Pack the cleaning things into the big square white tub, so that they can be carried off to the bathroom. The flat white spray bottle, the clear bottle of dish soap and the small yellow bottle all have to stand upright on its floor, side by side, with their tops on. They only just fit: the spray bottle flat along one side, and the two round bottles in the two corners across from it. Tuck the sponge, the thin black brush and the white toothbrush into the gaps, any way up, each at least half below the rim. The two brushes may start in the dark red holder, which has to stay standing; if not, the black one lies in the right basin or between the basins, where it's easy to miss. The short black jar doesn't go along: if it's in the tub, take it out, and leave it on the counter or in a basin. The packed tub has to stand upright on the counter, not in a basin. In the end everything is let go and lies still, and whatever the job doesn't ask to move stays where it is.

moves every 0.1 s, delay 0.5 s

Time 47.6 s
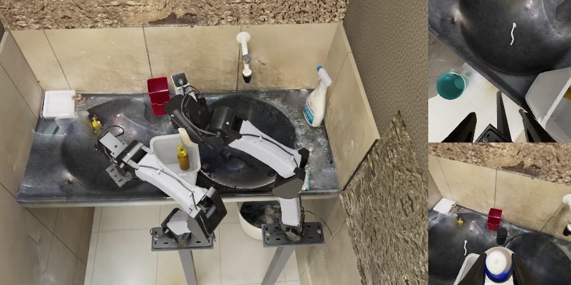C557 R475706423468538587593493537028 L428765394473590534573496569054

R477513499503495508500 L481487489499487502500
R484498498504496511500 L485489490499489502500
R490483498505497514500 L488489492499491502500
R493476498505498515500 L490489493499493502500
R494478498505498514500 L490489493499493502500
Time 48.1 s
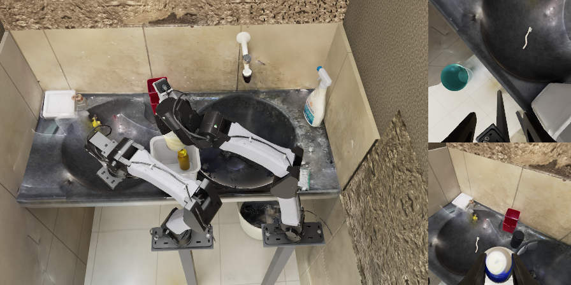C557 R461717422456541580585491552028 L420764391468591526560497580054

R493483499504498513500 L491490493499494502500
R493488499504498511500 L492490493499494502500
R492489500504499511500 L492490493500494502500
R493487500504499511500 L492490493500494502500
R494482500504499511500 L493490494500495502500
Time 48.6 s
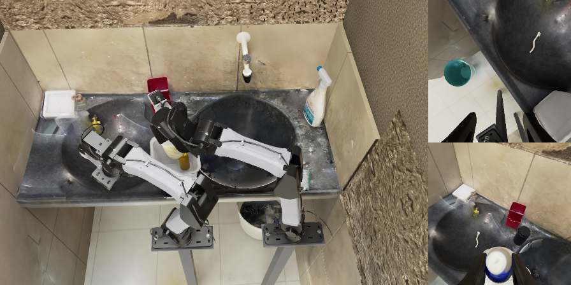C557 R459724422454541579584491554028 L417763389467592522552499585054

R494478500504499511500 L494490495500497502500
R495476500504499511500 L495490496500497503500
R495477499504499511500 L495491496500498503500
R495477499504499511500 L495491496500498503500
R495479499503499510500 L496492497
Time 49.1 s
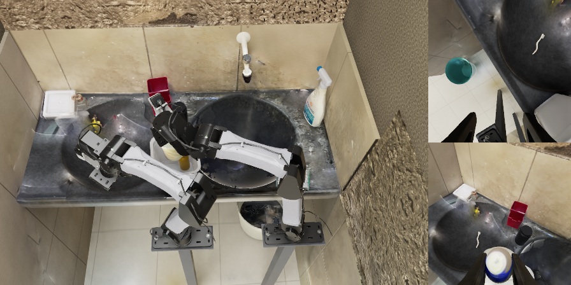C557 R459728421454541578584491554028 L416763388466592520549499587054

R495483500502499509500 L497495498
R494490500502499506500 L499498499
R495494500501499504500
R497498500
R498499499
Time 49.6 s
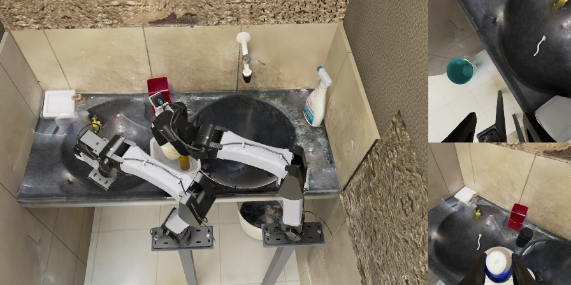C557 R459725421452538579584494554028 L414761387464591520547500588054

hold
hold
hold
R500508501500500501500
R501515501500500503500
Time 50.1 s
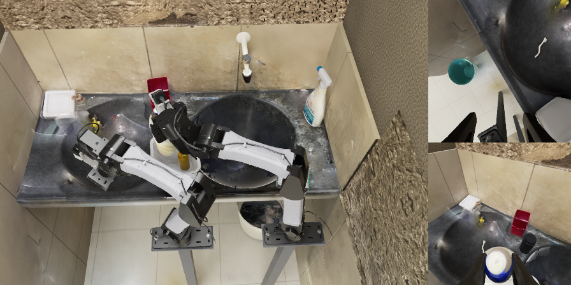C557 R457722422449534579584497555028 L414761387463591519547500588054

R501528502
R500533503500500503500
R498528504501500504500
R498527506501500505500
R499526508502501506500
R500523508502501506500
